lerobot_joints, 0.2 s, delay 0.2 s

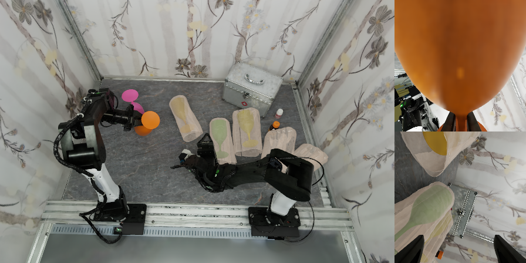R joints 70 95 41 15 69 -66, 263 -42 136, 97 -8 -24, 25 23 94, 78. L joints 10 103 76 -64 64 -65, 335 216 173, 13 -88 -45, 94 -3 34, 14. Camera -190 9 951, 53 0 -85, 2 -100 1
{"right_j1.pos": 69.8, "right_j2.pos": 95.1, "right_j3.pos": 41.1, "right_j4.pos": 15.2, "right_j5.pos": 68.9, "right_j6.pos": -65.7, "right_grip.pos": 83, "left_j1.pos": 10.1, "left_j2.pos": 102.8, "left_j3.pos": 75.5, "left_j4.pos": -64.0, "left_j5.pos": 63.8, "left_j6.pos": -65.3, "left_grip.pos": 15}

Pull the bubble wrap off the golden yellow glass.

{"right_j1.pos": 66.0, "right_j2.pos": 108.0, "right_j3.pos": 41.8, "right_j4.pos": 43.5, "right_j5.pos": 57.0, "right_j6.pos": -83.0, "right_grip.pos": 82, "left_j1.pos": 14.6, "left_j2.pos": 109.3, "left_j3.pos": 75.3, "left_j4.pos": -62.5, "left_j5.pos": 77.2, "left_j6.pos": -76.4, "left_grip.pos": 0}
